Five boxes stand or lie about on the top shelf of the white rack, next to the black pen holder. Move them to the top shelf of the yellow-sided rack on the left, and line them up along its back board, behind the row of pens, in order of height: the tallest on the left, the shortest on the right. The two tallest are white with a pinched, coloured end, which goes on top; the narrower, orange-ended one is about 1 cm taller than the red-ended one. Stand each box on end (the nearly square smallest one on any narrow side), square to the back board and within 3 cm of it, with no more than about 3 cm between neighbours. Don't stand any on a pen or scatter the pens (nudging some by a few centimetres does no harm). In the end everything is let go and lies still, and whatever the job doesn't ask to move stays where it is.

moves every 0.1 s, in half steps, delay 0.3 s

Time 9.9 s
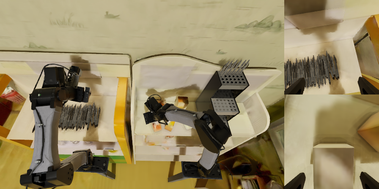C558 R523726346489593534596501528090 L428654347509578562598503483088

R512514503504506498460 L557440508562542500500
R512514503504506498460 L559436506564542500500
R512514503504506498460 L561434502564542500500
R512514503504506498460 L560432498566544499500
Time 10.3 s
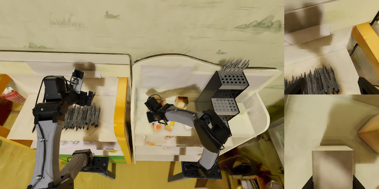C558 R522727347488593535596502528047 L435652348521560577594508468088

R509484491496508500490 L560430494566544501500
R506452477488510503490 L559428490566542501500
R499414470483518514490 L561426484566542501500
R491378467480524524490 L560426480566540501500
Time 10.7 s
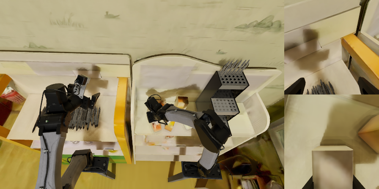C558 R522727347488593535596502528047 L441650347533543584589514457088

R477338468480530540490 L564428473566542501500
R469316469479536550490 L563428468569542503500
R468316463475540555490 L564428461569540503500
R472324457471540555490 L564428455569540503500
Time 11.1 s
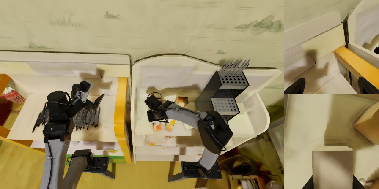C558 R522719345487595529598507519047 L449647346550520584581526447088

R473332452467540554490 L561428448567542505500
R473332452467540554490 L557430444567540505500
R468328457466540558490 L554436436565540506500
R466322457466540560490 L553442430565542506500
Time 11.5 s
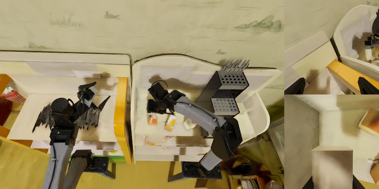C558 R517697344472592527596529502047 L457644344562503578572537441088

R448324467466536562490 L545448431563538506500
R433332475466532564490 L539452432559536506500
R414362489466524562490 L534458438551532505500
R403398496463518556490 L529468449543528504500
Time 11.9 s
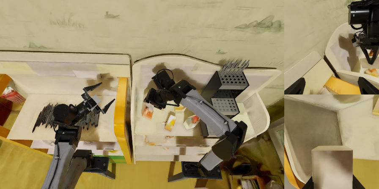C558 R510671343452584524581553476047 L465639337577484562559555441088

R411424499467512548490 L526480461533524505500
R421426496472508543490 L525484469528520503500
R435424492484502538490 L526486479518518502500
R445422491493500533490 L529490487512514501500
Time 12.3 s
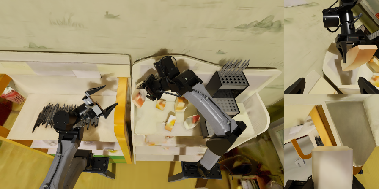C558 R499651346434571525558569457047 L470635330586474545549570447088

R460438486497496526490 L521494492506510501500
R470450481500494520490 L511490493506504499500
R476458480502492516490 L502488496506500499500
R478458480504492516490 L500486496506500499500
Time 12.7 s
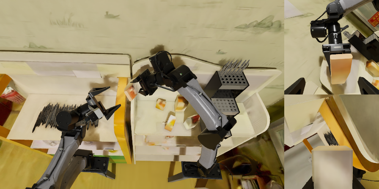C558 R492646349427565523547571447047 L474634328590472535543574448088

R478460480504492516490 L500488496506498499500
R478460480504492516490 L500488496506498499500
R478460480503490514490 L500488498506498499500
R478460480505490514490 L500488498
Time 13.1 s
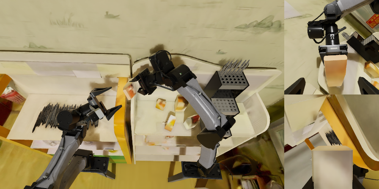C558 R491645349427564523545571446047 L475634328590473533542574447088

R480460480505490514490 L500488498
R482464478503490514490 L500488496
R482464478503490514490 L500488496
R482464478503490514490 L500488498
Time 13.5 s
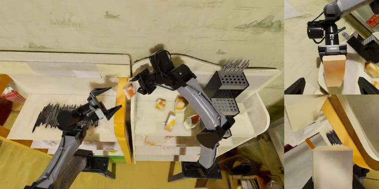C558 R491645349426563523545571446047 L475634328590472533542574448088

R482464478503492514490 L500488498
R482464478503492514490 L500488498
R484466482505492512490 L500488496
R486466483505494512490 L500488498
R488468485505494512490 L500488498
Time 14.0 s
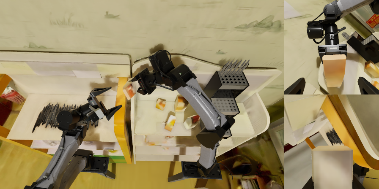C558 R490644349425563522545571446047 L475634328590472533542574448088

R488468485505494512490 L500488496
R488468485505494512490 L500488496
R488468485505494510490 L500488498
R488468485505494510490 L500488498
R488468485505494510490 L500488498
R488468485505494510490 L500488496
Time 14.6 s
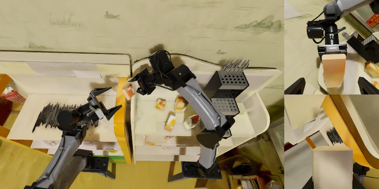C558 R490644348425563521544572446047 L475634328590472533542574448088

R488468485505494510490 L500488496
R491470487505496510490 L500488498
R495476492505498508490 L500488498
R498482496503500506490 L500488498
R502484498 L500488498
R502484498 L500488496
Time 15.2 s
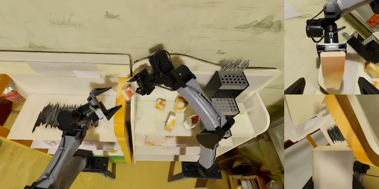C558 R488642347423561520544573448047 L475634328590472533542574448088

R502484498 L502480502508496497500
R502484498 L503472508509494493500
R502484498 L512474517509494491500
R502484498 L519476526507494489500
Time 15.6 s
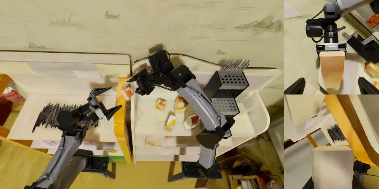C558 R488642347423561520544573447047 L475634328590472533542574448088

R502484498 L531472531507494489500
R502484498 L537464532509492489500
R502484498 L537452526513490491500
R502484498 L531446525513488491500
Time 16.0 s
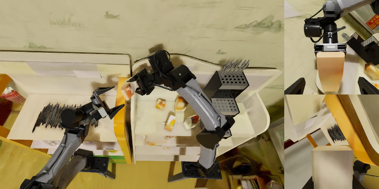C558 R488642347423561520544573447047 L479635330590471532542573446088

R502484498 L518450518513488493500
R502484498 L512458519510488495500
R502484498 L504470516506490495460
R502484498 L501476512504492498460
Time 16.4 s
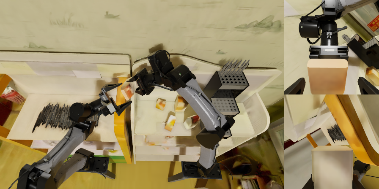C558 R488642347423561520544573447047 L486634334590469531544572446088

R502484498 L499478510504494498460
R502486498 L499478510504494498460
R502486498 L499478510504494498460
R502486498 L499478510504494498460
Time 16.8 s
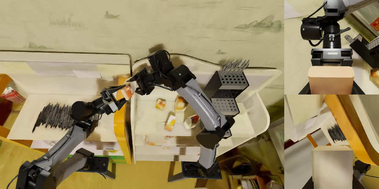C558 R488642347423560520543573447047 L487632335589468532545572448049

R502486498 L499478510504494498460
R502486498 L499478510504494498460
R502488496504498504536 L499480508502494498490
R501490494502498502537 L499482506502494496490
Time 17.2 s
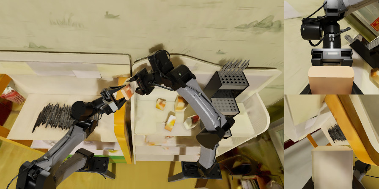C558 R488642347423560520543573447047 L487632335589468532545573448047

R499494494502498502530 L497486506502494496490
R504498496 L498490500
R506498495 L498490496
R506500495 L497490494
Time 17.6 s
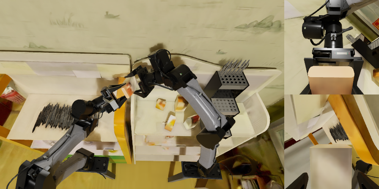C558 R488640347422559520542575448082 L488631336588467534547572449047

R508500495 L499488492
R542498482503496492500 L474508485496500496490
R577496468505490485500 L449526477485496493490
R611510463520480476500 L418536482477492490490
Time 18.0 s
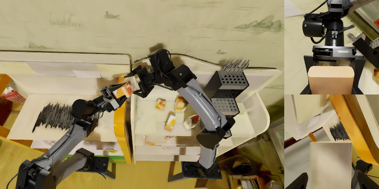C558 R487640347421558520542575449082 L488631337587467536548572449047

R635534462531474467500 L399540494471488489490
R642574474544472455500 L384530524465482489490
R639598484553468446500 L377524541463480488490
R639608480553466444500 L372528545458478486490
